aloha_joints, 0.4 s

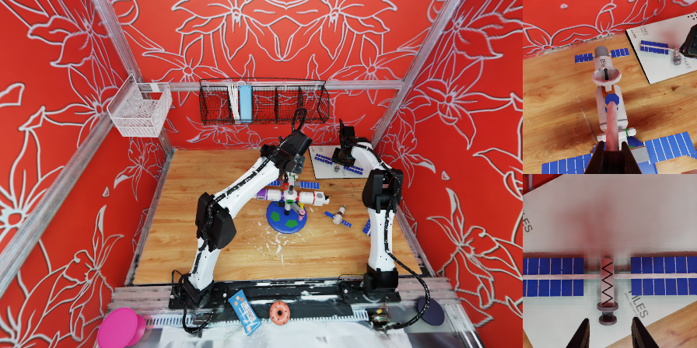R joints 1 139 125 -51 11 24, 571 -334 80, 42 -19 -89, -45 -89 -3, 38. L joints -45 117 121 -53 -19 -20, 411 -39 259, 67 -22 -71, -31 -95 0, 16. Camera -148 96 863, 64 -2 -77, -3 -100 1
[-0.784, 2.044, 2.112, -0.922, -0.325, -0.350, 0.17, 0.012, 2.420, 2.186, -0.894, 0.196, 0.426, 0.40]

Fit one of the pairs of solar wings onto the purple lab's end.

[-0.785, 2.040, 2.091, -0.905, -0.327, -0.360, 0.00, 0.014, 2.414, 2.181, -0.890, 0.194, 0.427, 0.41]
